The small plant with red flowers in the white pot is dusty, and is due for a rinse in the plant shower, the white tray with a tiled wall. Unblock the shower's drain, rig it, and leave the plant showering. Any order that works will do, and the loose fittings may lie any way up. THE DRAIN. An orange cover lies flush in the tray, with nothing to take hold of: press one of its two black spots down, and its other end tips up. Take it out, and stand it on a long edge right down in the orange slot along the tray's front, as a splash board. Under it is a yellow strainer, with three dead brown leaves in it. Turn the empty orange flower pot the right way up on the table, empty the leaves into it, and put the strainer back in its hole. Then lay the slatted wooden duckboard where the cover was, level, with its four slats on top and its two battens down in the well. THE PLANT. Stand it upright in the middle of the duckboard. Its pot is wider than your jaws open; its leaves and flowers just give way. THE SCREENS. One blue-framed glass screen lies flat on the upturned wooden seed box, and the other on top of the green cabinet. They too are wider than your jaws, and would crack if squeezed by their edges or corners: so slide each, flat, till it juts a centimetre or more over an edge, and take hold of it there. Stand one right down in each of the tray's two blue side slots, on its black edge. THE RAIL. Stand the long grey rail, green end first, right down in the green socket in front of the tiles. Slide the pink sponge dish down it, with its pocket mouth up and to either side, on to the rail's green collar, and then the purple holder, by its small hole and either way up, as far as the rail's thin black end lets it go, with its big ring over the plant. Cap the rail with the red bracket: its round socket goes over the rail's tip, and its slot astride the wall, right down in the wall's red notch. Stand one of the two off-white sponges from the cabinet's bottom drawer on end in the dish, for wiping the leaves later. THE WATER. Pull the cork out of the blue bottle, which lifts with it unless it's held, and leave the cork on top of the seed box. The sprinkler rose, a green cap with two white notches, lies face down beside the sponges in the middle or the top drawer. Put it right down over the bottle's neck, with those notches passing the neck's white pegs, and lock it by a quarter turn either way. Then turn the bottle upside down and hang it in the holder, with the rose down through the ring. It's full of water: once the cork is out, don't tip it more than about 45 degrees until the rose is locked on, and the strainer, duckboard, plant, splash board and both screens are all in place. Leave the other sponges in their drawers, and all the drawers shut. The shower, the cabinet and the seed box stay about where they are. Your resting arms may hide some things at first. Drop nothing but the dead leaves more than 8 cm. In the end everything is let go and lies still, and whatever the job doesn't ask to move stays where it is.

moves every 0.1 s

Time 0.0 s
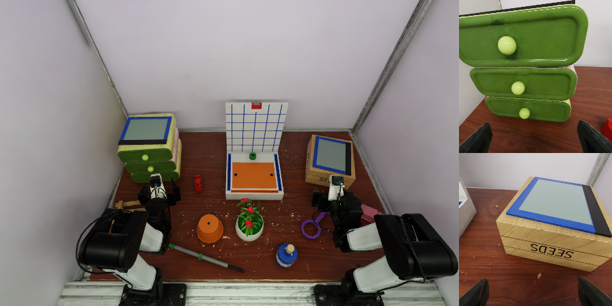C551 R600699370505533594600493497089 L433685374473514595596512525089

R491503500496498505500 L511511503494504500500
R483506500493496511500 L522521507489507501500
R479505501492495513500 L526525509487509501500
R475495506493494518495 L531521512484511501488
R473490508492494522495 L534519513481514501488
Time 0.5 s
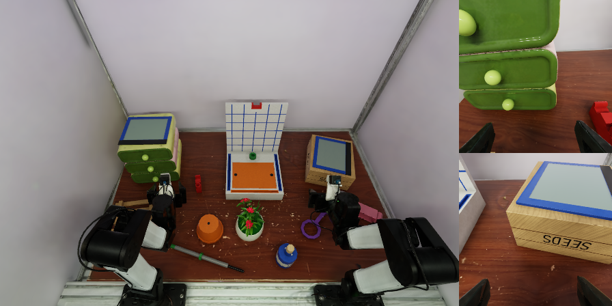C551 R595703370498541591600504501086 L441692376482527594598516514081

R470487508490493525487 L541515515479516501475
R468488507489492527489 L545512515478517500481
R475494502491494521494 L533512508482513500490
R476497500490494520489 L532514505482512500479
R476495501491494520489 L535513505482511500479
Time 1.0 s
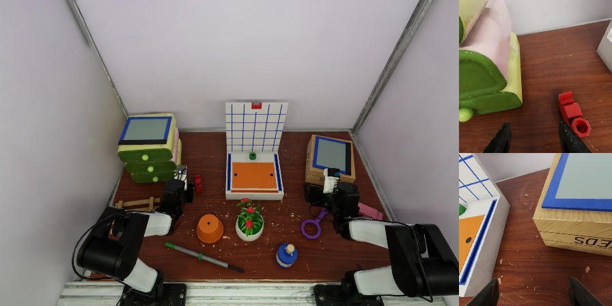C551 R586703372479548585595531506066 L456697382497547588598518493044

R478489505494495518494 L535505509486511500489
R477486507495494519489 L538504512486510499478
R476488506494494519489 L537511509483509500479
R476490506494494518495 L537513508483509501490
R474491506493494518489 L540510507483509501481
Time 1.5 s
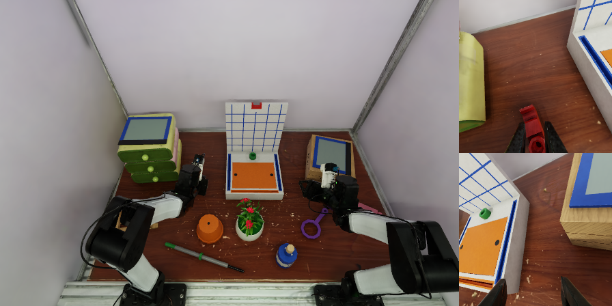C551 R578701375464548580586550508051 L472697388508561579596517477011

R474491506493494519490 L540510507483509501481
R475490506494494518494 L537509506483508501495
R473488507495493519489 L538510504482509501500
R471486509495492520489 L539510501481509502500
R474485509497493518495 L534509499483508502500
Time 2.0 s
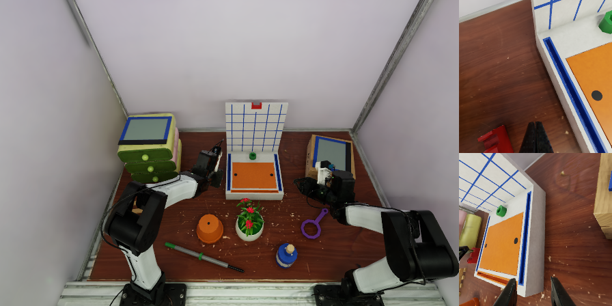C551 R569702376450546573573568507033 L488699393516574566592513463000

R473482511498493519495 L536508496482509502500
R473479512498492520495 L537507494480510502500
R476480512500493517500 L531506495483508501500
R479480512500493517500 L532504496486508500500
R481482511500493517500 L528505495488507500500
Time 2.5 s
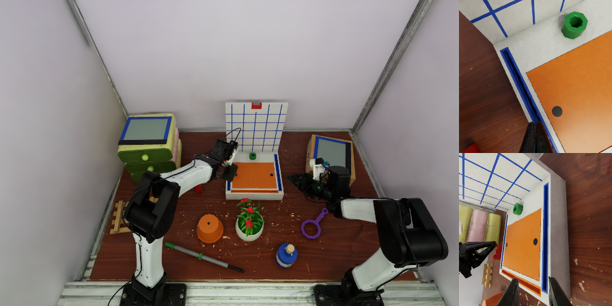C551 R561701379437539567557582506028 L502700394521583551587507451000

R482483512500493517500 L529504500490507500500
R486484510501494513500 L522503499492506500500
R487486511500494515500 L512503496494504500500
R487487514499494517500 L504503494495502501500
R489489513500494514500 L502502496497501501500
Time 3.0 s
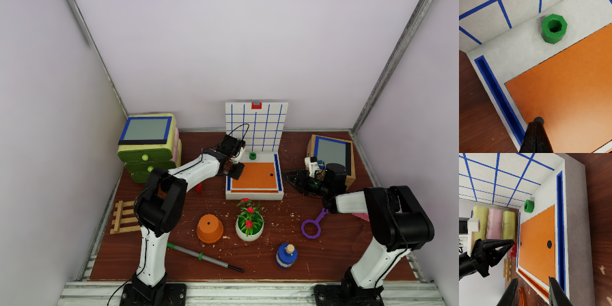C551 R554702382427530561541591503028 L508701394524587544585504447000

R490492510500495511500 L503501498
R492491508501496508500 L503500500
R493493509502497506500 L504500500
R494497508501497505500 L504500500
R495498507501497505500 L503501499
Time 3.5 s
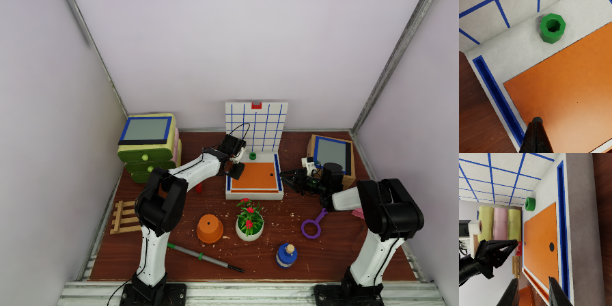C551 R552703383423527558533594501028 L509701394524587543584504446000

R495499508501497505500
R495498507501498504500
R496495506502498503500
R497492506503498502500
R498491506504499502500
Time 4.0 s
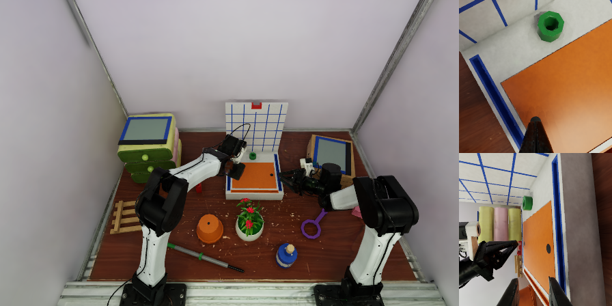C551 R551705384422526557530595498028 L509701394524587543584504446000

R498492505504499502500
R498494505503499501500
R499495504
R499496503
hold
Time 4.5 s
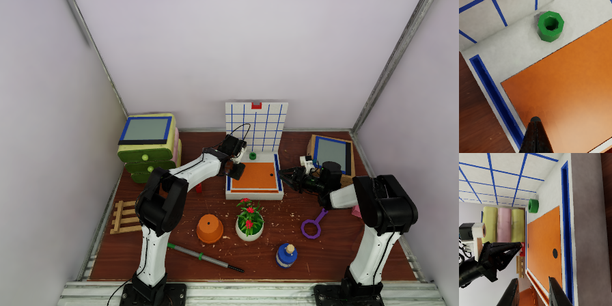C551 R551703385421523557529596502028 L509701394524587543584504446000

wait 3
L500502501
L500506501
L500506501
L500507501
L500509501
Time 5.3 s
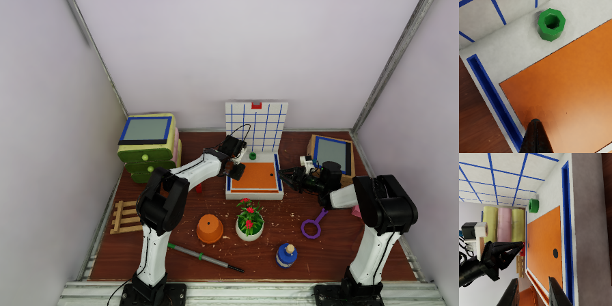C551 R551703385421523557529596502028 L509702394524587543584504446000

L500509500
L499512499
L498514498
L498513497
L498514497
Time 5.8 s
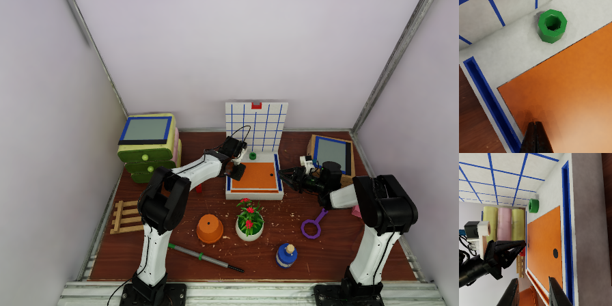C551 R551703385421523557529596502028 L510704395524587544584504446000

L498514497
L497515496
L497516496
L497516496
L498516497
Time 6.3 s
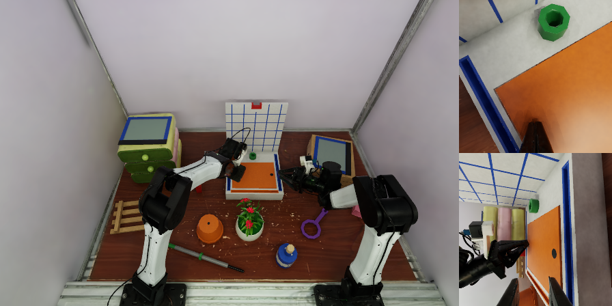C551 R551703385421523557529596502028 L510706395525586544584504446000

L497516496
L496515495
L496514494497500501500
L496513494497500501500
L496513494497500501500
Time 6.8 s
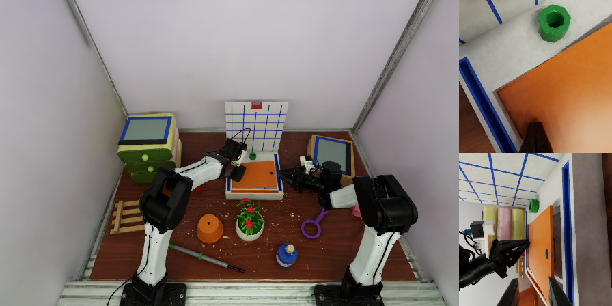C551 R551703385421523557529596502028 L510706396525586545584504446000

L496513494497500501500
L496512494497500501500
L496509494497500501500
L500500500500500500500
hold
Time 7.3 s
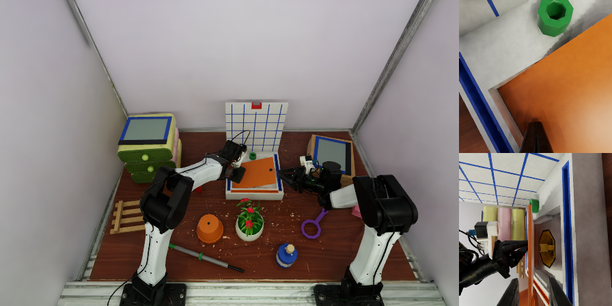C551 R551703385421523557529596502028 L510708395525586544584503446000

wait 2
R494503505500501499500
R488505511500502498500
R489504509
R487504508
R488503507499501498500
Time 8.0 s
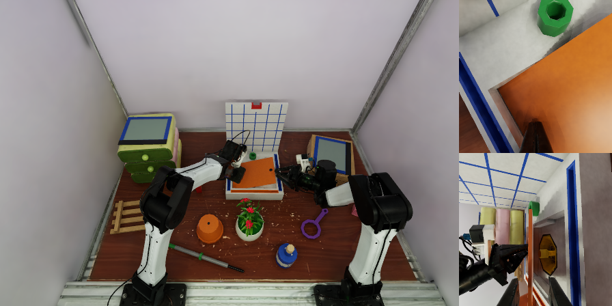C551 R547704388422524558531595503028 L510708395525586544584503446000

R487503508
R490503505
R492504504
R493505503
R492505504
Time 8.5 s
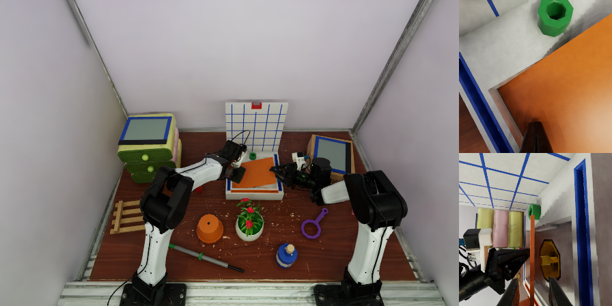C551 R544704391422525558533595503028 L510708395525586544584503446000

R493503502
R493503503
R492502503
R492502503
R494502501
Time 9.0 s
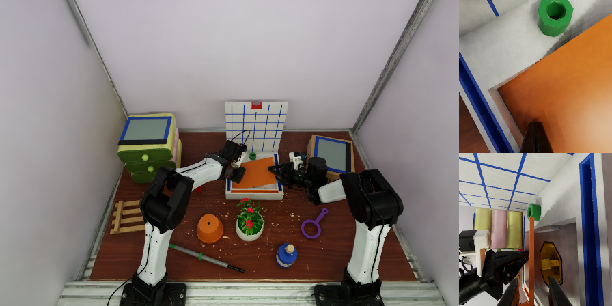C551 R541705392422526557533594502028 L510708395525586544584503446000

R497501501
hold
hold
hold
hold
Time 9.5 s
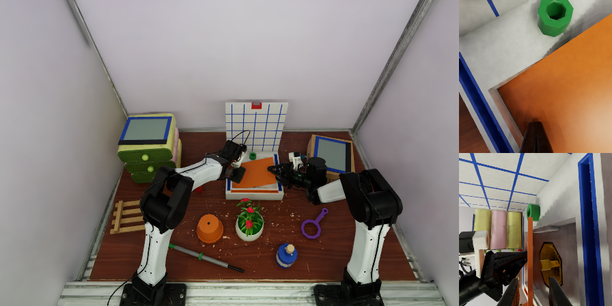C551 R541706392423526558533594501028 L510708395525586544584503446000

hold
hold
hold
hold
hold
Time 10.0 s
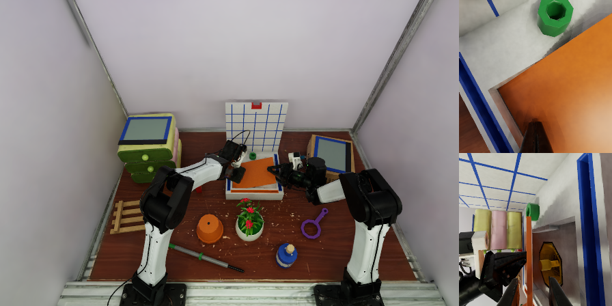C551 R541706392423526558532595501028 L510708395525586544584503446000

R500499500501499500472
R500499500501499500472
R500499500501499500491
R501502499
R501502499
R501502499
R501502499 L499486499
R501502499 L499473499
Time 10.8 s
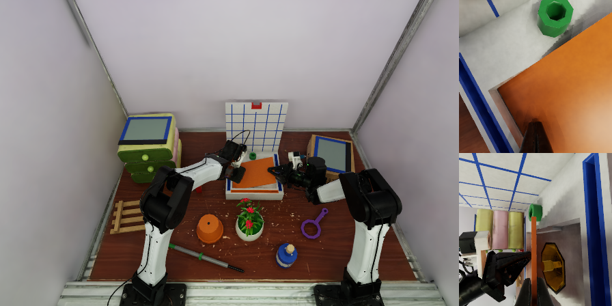C551 R541705392422525557532595502004 L510708395525587544584503446000

R501502499 L493460495501500499514
R500502499 L488447494504501497507
R500502499 L489444495507501496500
R503496498499500499497 L481439494512501494507
R506490497497500499497 L477442491514502492511
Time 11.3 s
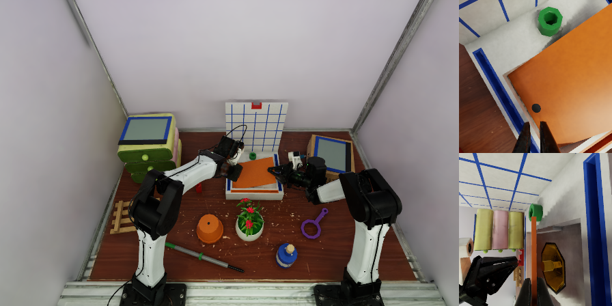C551 R541705392422525557532595502004 L506699390526586543584502445012

R507485495496499499497 L475446488516504491507
R507479493492500500497 L476442490518504489512
R507475492489501501497 L478440492519505489511
R506472490486500503497 L479439491519505489506
R502474489484500505497 L479440490519505489511
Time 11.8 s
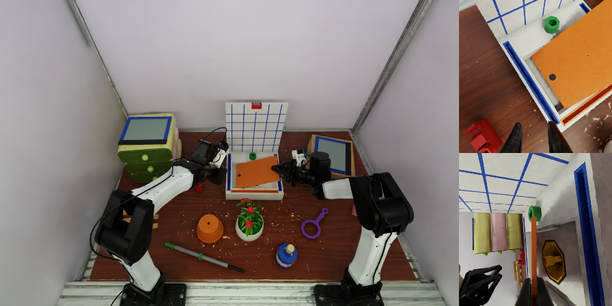C551 R545701391425533557535593493004 L494686383536578551582500443028

R498477487482500507497 L478443487519505489511
R496479486480500509497 L478445486519505489505
R495480487480501509497 L478445486519505489508
R495476490482502509497 L478444485520505489508
R496474490483502508497 L478445484520506489500
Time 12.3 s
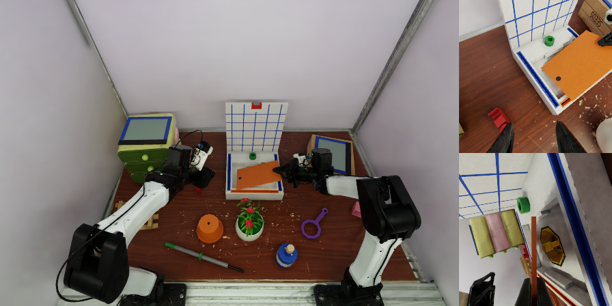C551 R545701386424542550530590469004 L482673376546565561581497442043

R496474490483503508497 L478445482520506489500
R496474490483503508497 L479446481520506489500
R496474490484503508497 L480447480520506490500
R495474490484503508497 L481448479521507490500
R495474490484503508497 L480447478521507490500
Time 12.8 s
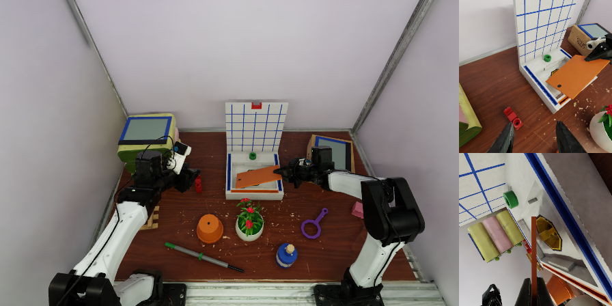C551 R544700381424549543524583449004 L471659369554548569580495440043

R495474490484503508497 L481448476521507491500
R495473489484503508497 L479450477521505493500
R495473489483503509497 L477453477521503495500
R495472489483503509497 L474455478520501496500
R495473491488502508497 L485465484516502498500
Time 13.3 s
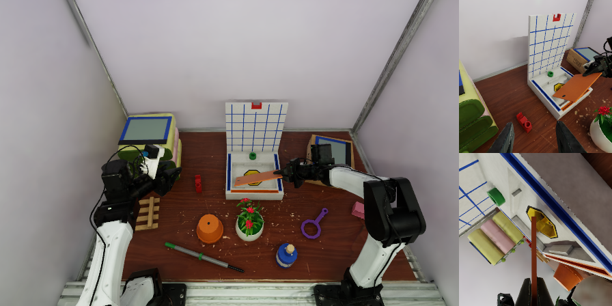C551 R543698377423553535518571432004 L457646363556530578582497443043

R496473489486503508497 L497473488513503500500
R496472488482503509497 L506481492509504501500
R496470486479504510497 L505485493508503501500
R495468486477504510497 L504484494508502501500
R496472484475505510497 L504484494508502502500
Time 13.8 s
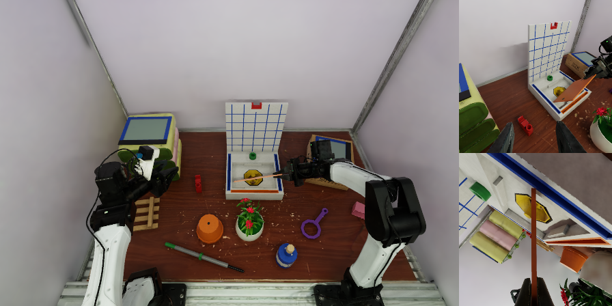C551 R542694373420555526511556418004 L457643362558525578580499441043

R497475482473506509497 L503485495507501502500
R498480480470506509497 L501490497505501501500
R499482479468506509497 L500495500
R499483480468506510497
R498484481468506511497
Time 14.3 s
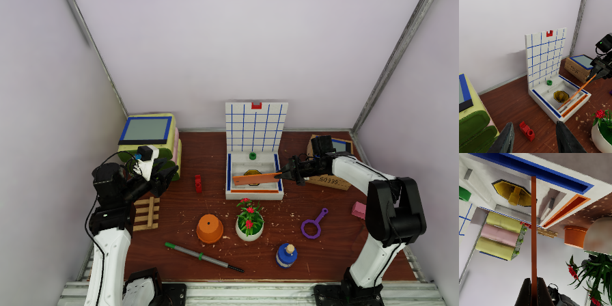C551 R541688367418554516502531405004 L458640360559521578580503440043

R497489484470505511497
R497494487472504511497
R497499490479503509497
R497503489483502507497
R497507489485502505497
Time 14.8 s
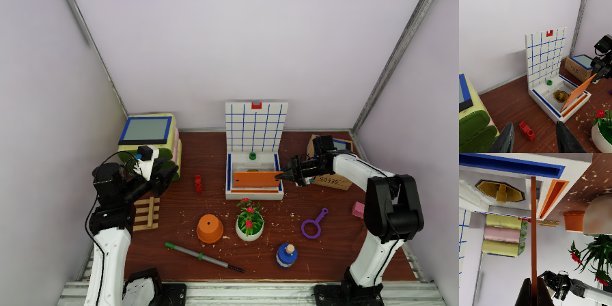C551 R541686366414550510497515401004 L458640361559522578580503439043

R497510489487502503497
R498513489487501503497
R498516489488501502497
R498518489488501501497
R499518489488501500497
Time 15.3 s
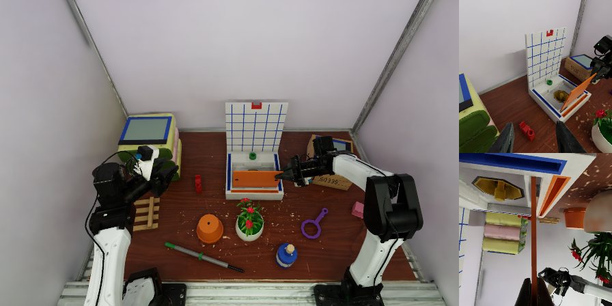C551 R540686366412547510496513401004 L458640361559522578580503439043

R499518489488502500497
R499515489489502499497
R500513490489502498497
R500513490489502498497
R500513490489502498497
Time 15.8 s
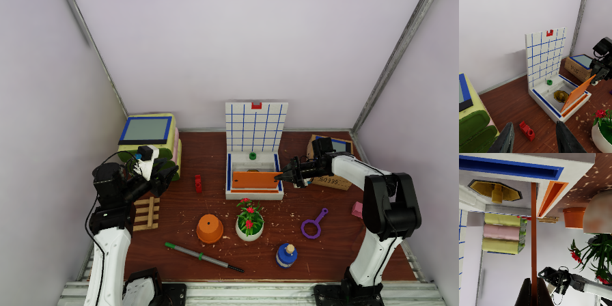C551 R540687366411546509496512401004 L458640361559522578580503439043

R500513490490502498497
R501512491491502497497
R501512491491501497497
R501511491491501497497
R501511491491501497497
R500506490491501498497
R501500489491500499497
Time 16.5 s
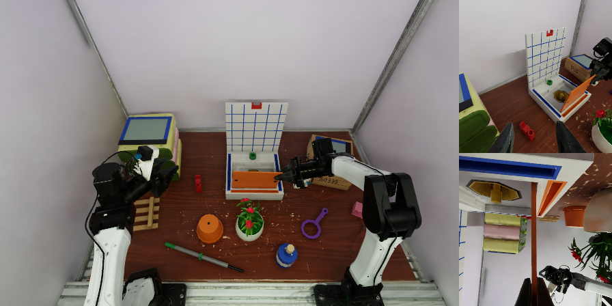C551 R540687366411545509496511401004 L458640361559522578580503439043

R501496489491500500497
R501491489491500500497
R501487490491500501497
R501482490491500502497
R501478490493500503497
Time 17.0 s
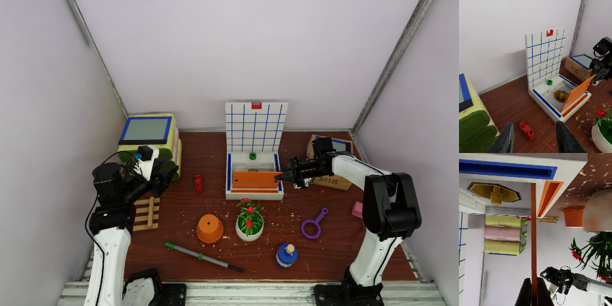C551 R540687366412547509495509401004 L458640361559522578580503439043

R500474491494499504497
R500474491494499505497
R500475491494499505497
R500476490494499505497
R500477490494499505497
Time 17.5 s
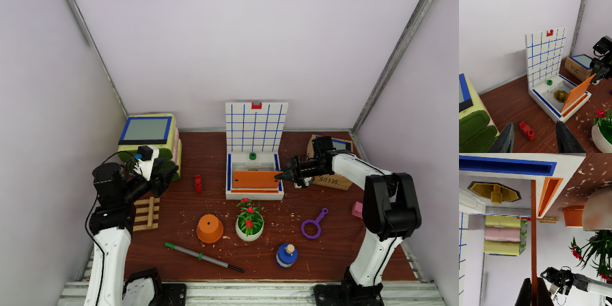C551 R540686366412548508495508400004 L458640361559522578580503439043

R500477490494499505497
R500477490495499506497
R500477491495500506497
R500477491495500506497
R499478490494500506497
R499478489493500506497
R499478489493500506497
R499478489493500506497
R499478489493500506497
R498478489493500506497
R499478489493500506498
R499478489493500506498
R499478489493500506497
R499478489493500506497
R499478489493500506497
R499478489494500506497
R499479489494499506497
R499478488494499506497
R499478488494499506497
R499478488494499506497
R499478488494499506497
R499478488494499506498
R499478488494499506497
R499478488494499506497
R499481489494499506498
R499483490494500506497
R499485490494500506498
R499488490494500506497
R499490490493500506497
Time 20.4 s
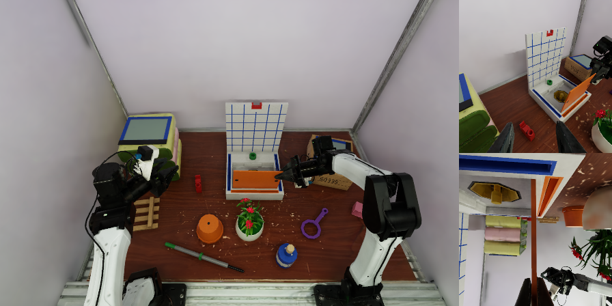C551 R540686366412548508495508400004 L458640361559522578580503439043

R499493490493500506497
R499493490493500506497
R499493490493500505497
R499493490493500505497
R500493490493500504497
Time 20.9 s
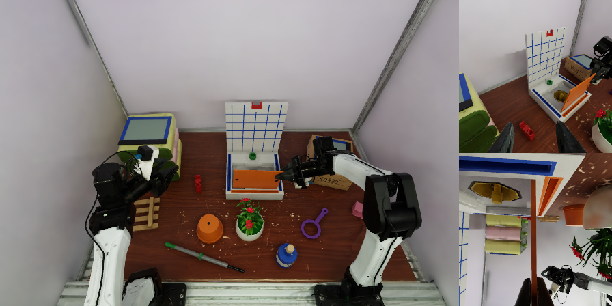C551 R540686366412546508494508400004 L458640361559522578580503439043

R500493491493500504497
R500493491493500504497
R499493490493499504497
R499493490494499504497
R498493490494499504497
R497493489494499504497
R497493489494499504497
R498493489494499504497
R498493489494499504497
R498493489494499504497
R498493489494499504497
R498493489494499504497
R498494490494499504497
R498494490494499504497
R498496490494499504497
R498498490494499504498
R499500490494499504497
R499502491494499503497
R499504491494499503497
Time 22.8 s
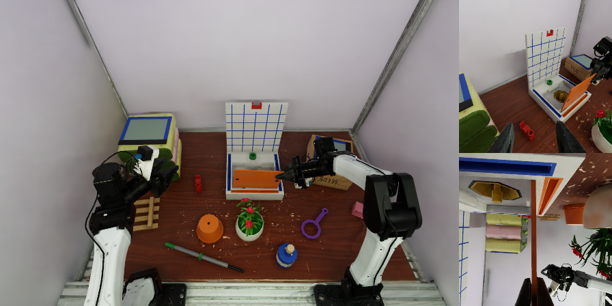C551 R541686366411545509494508400004 L458640361559522578580503439043

R499506491494499502497
R500507490494499502498
R502508491494499501497
R505509491493499500497
R507510491493500498497
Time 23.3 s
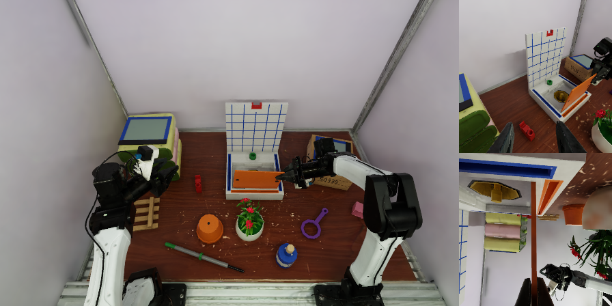C551 R541686366411544509495510401004 L458640361559522578580503439043

R508510491492500498497
R505512490491500496497
R503514490491500494497
R501516490490500492497
R499518491490501492497
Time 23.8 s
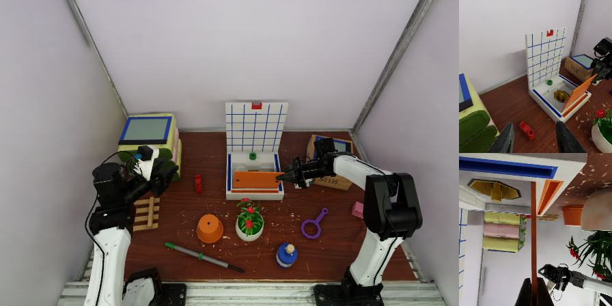C551 R541686365411544508496511401004 L458640361559522578580503439043

R501518492490502492497
R498520492490502492497
R496521492490501492497
R495521492491501492497
R496519491491501493497
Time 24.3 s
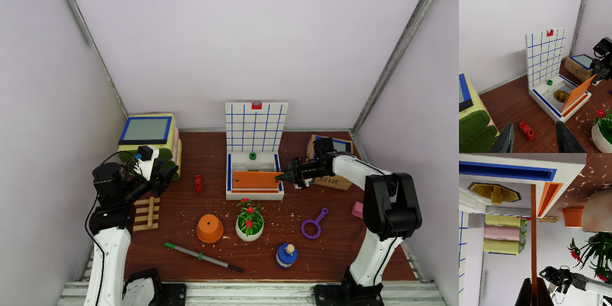C551 R541687366412546509495510401004 L458640361559522578580503439043

R497519491491501493497
R497519491492500493498
R497519491492500493498
R497519491492500493498
R497519491492500493497
R497519491492500493497
R497519491492500493497
R496514490491500494497
R496510489491500494498
R496505489491500494498
R496500489491500494497
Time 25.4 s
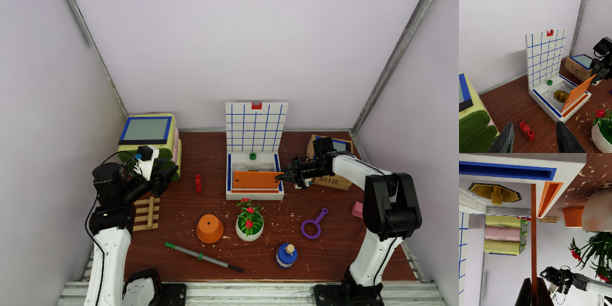C551 R540687366412547508495509401004 L458640361559522578580503439043

R496496489491500495497
R496492488491500496497
R497487489492500497497
R497483490493500498497
R497484490493500499497
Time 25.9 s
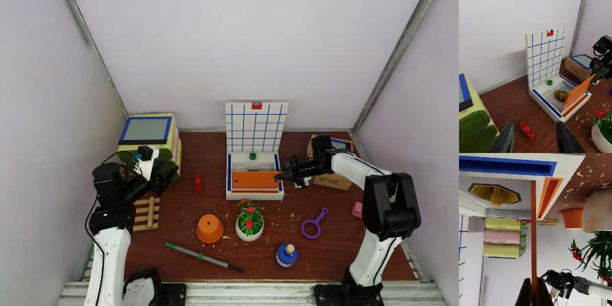C551 R540686366414550508496508400004 L458640361559522578580503439043

R498485490493500500497
R498485490494500501497
R498485489494500501497
R498486489494500501497
R498486489494500501498
R498486489494500501497
R498486489494500501497
R499482489494500504497
R501478489495500507498
R502477489495500508497
R503476489494500509498
R501476488494499509498
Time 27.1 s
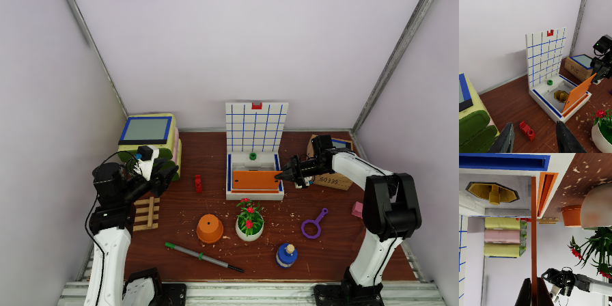C551 R540685363413549505495501400004 L458640361559522578580503439043

R500478489496499508497
R498479502506499506497
R498479509512499505497
R499478512514499505497
R499478512515499505497
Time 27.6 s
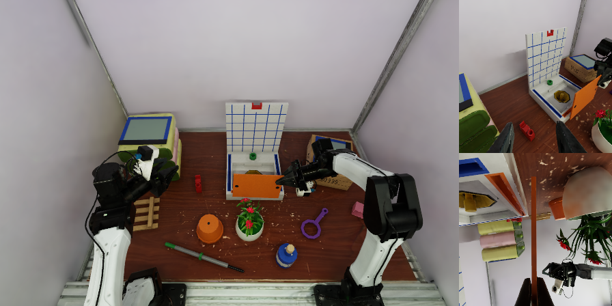C551 R540683359412547500494489401004 L458640361559522578580503439043

R499480512515499504497
R499485512513499503497
R499492510510499502497
R500497508506499501497
R500499506504500500497
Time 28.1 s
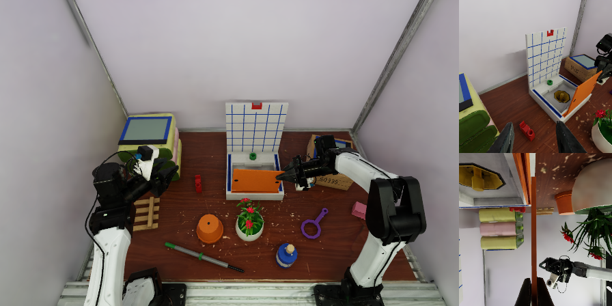C551 R540679362410543504496500400004 L458640361559522578580503439043

R500500504
R500502502
R500502500
R500502500
R500502500
R500502500
R500502500
R500502500
R500502500
R500502500
R500502500
R500502500
R500502499
R500502499
R500505501
R501508502
R501511503
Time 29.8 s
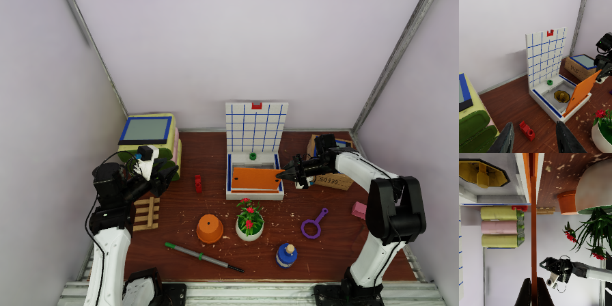C551 R540679362410543505495502400004 L458640361559522578580503439043

R501513503
R501511503
R501511502
R501512501
R501512500
